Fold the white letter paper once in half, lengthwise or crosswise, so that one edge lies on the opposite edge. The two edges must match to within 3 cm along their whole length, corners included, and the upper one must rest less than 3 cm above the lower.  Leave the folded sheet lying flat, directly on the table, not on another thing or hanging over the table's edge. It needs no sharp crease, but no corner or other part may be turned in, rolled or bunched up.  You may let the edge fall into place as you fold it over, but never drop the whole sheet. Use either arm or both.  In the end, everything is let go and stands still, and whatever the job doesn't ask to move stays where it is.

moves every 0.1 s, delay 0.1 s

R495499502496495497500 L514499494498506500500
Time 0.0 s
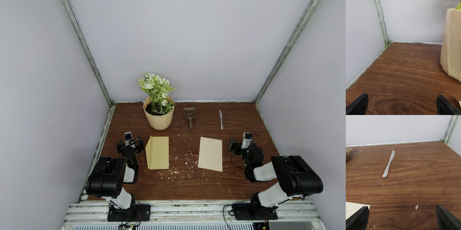C549 R599704374500532595600503499095 L438698373469515594595513529095

R490498503491490493500 L529499489496513501500
R489495505492490493500 L529498488496513501500
R487494506490487491492 L536501486495516501500
R486504503486485490492 L539507485492518502500
R487507501486487491495 L534509485492516502500
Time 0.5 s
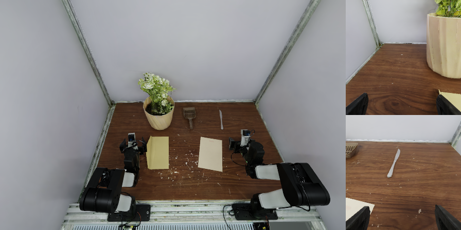C549 R596702376493540591599495510088 L449695369483517597598514515095

R486505501486486490500 L536508485492517502500
R485505500485485489500 L538511483490518502500
R487502501488486491500 L534512485491516502500
R486501500488485491492 L535512483491516503500
R484503499487484490492 L537514482490517503500
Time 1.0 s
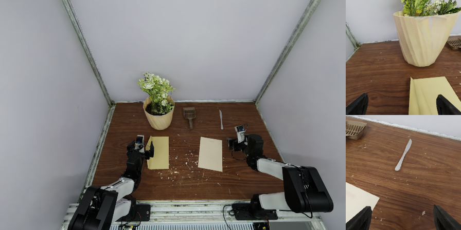C549 R592703377486555583596487526084 L462695364503522597599514494095

R485501500489486492500 L533512484492515503500
R483501501488485491500 L535509484493516503500
R482506499486483490500 L537509484493518503500
R483507499487485491500 L533505486494516502500
R483508498486484491492 L535501486495517501500
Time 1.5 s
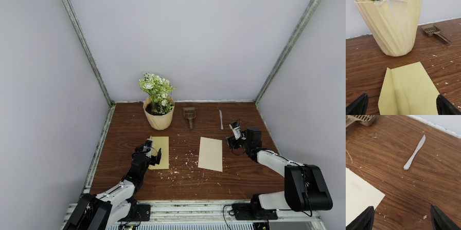C549 R588701379480566572588480542080 L476700357523532592595515471095

R483510496485484490492 L539498486495518501500
R485508497487486492495 L535497489497516501500
R484507497486485491500 L537497488497516501500
R483509496485484491500 L539499486496517501500
R485507497487485492500 L535499488497515500500
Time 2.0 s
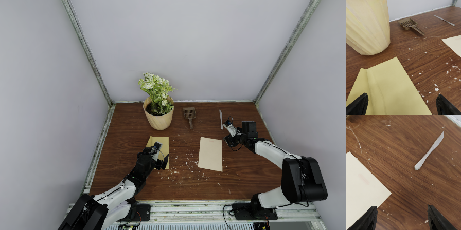C549 R583703380478578558578478559072 L489701351540539583587513452095

R485509496486485491492 L536499488496516500500
R485510494485484490492 L538500487496517500500
R486509496486486492495 L535497489497516500500
R487509495486485491500 L538497487497517499500
R488510494485485490500 L540498485497518499500
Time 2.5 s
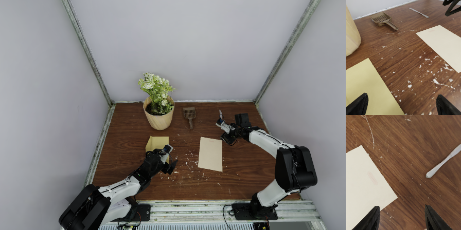C549 R578704381478587544565480574064 L501704345555545571576509436095

R489509494486487491500 L537498487498516499500
R489510493486486490492 L539498486497517499500
R490512492484485488492 L540498486497518499500
R491511493486487490500 L537496488498517498500
R490512492485486489500 L538499486498518498500
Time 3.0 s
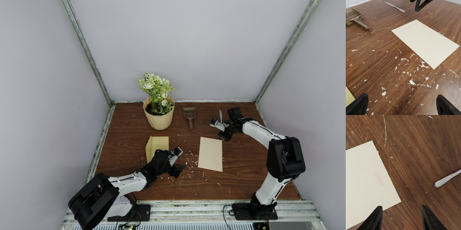C549 R573706384482594528549484586056 L515707339567550554561505421095

R491513489484485488500 L541500484497519498500
R492510492486487490500 L538498486498517498500
R492512491485486489492 L540496486499518497500
R494512489484487489492 L537496486499517497500
R494511490485487489495 L537499486498517497500
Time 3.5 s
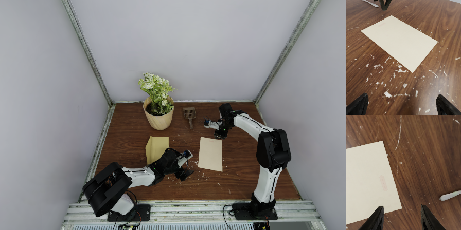C549 R569709385489598514534490594049 L527710334576554537544499410095

R497509487487490492500 L527496490500513497500
R499508485488492493500 L524495491500511497500
R500507487489493493500 L522495492500510497500
R498507490490493494500 L523496492500510497500
R497508489490493494500 L520497493500509498500
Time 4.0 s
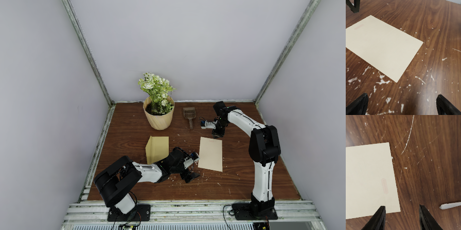C549 R567711385495600506525495597049 L535712331580555525533496406095

R498508488490494494500 L517497493500508498500
R499506489491494495500 L516496494500507498500
R499506490491495495500 L515497494500507498500
R499506489492495495500 L514498494500507498500
R499506490492495495500 L514499494500507499500
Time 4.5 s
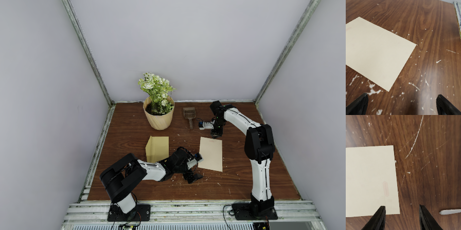C549 R566712386499600502520499598049 L539712329581554520527494404095

R500506488492496496500 L512497495500506498500
R501504489493497497500 L509496496501505498500
R502504489494498498500 L506496497501504499500
R502504490494498498500 L506496498501503499500
R501504490495498498500 L506496498501503499500
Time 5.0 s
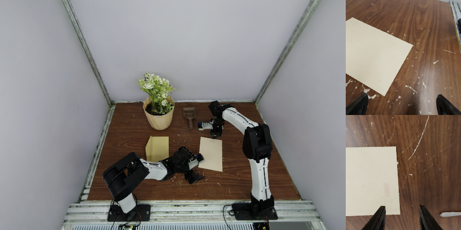C549 R566712385501600500518500598049 L540713328582554517525494403095

R501504490495498498500 L506496498501503499500
R501504490495498498500 L506496498
R501504490495498498500 L506496498
R501504490495498498500 L506496498
R501503491495498498500 L506496498
R501503493496499498500 L505497498
R501502496 L503499499
hold
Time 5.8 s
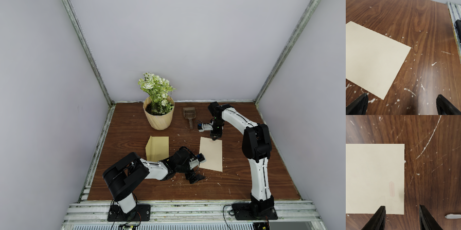C549 R566713383503600495516504599049 L542712328583553516522495403095

hold
hold
hold
R496507501
R492514501
R491520501
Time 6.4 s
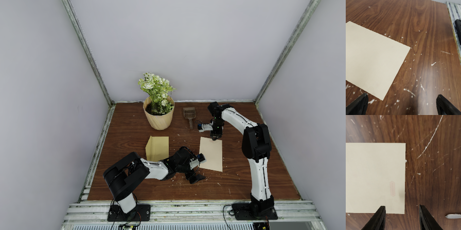C549 R566714382503600495515505599049 L542712328583554516522495403095

R492523502
R496520501
R499518501
R499513501
R499509501
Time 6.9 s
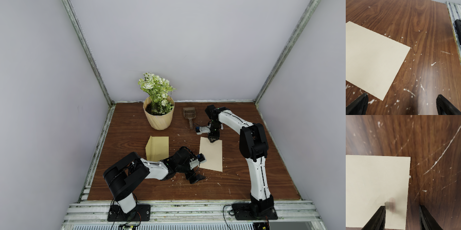C549 R564720383503600495514505599049 L542712328583554516522495403095

R500507501500502501460
R500506500500502501460
R500506499500502501471
R500506499500502501492
R500506499500502501493
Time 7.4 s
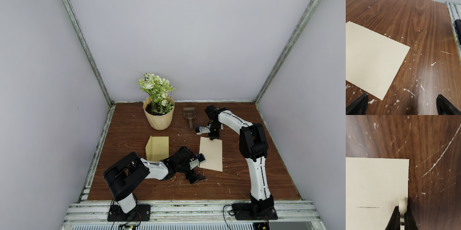C549 R564720383503600495514504599009 L542712328583554516522495403095

R500506499500502500493
R500506499500502501493
R500490498503502500493
R500476497507502499493
R500473497507502499493
R500467496514501498493
R499464497522501497493
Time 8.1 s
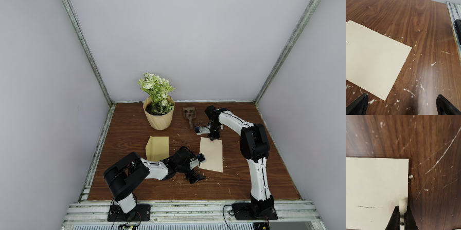C549 R564718381505600499515501599009 L542712328583554516522495403095

R500467497527501497493
R497468505532502497493
R496474512534502498493
R497480514535503498493
R497482516535503498493 L502502499
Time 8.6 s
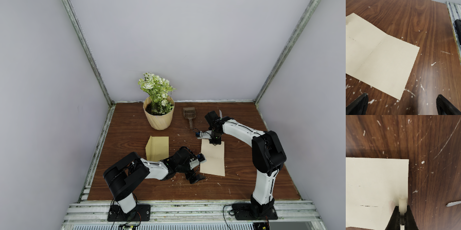C549 R564714374511596524511475596009 L542712328583554516522495403095

R497479518536503498493 L505504498500501500500
R496476521530503500493 L507505497
R497475522523504502493 L509503498500502499500
R497475522517504504493 L508499500
R499478516512503504493 L508498501501501497500
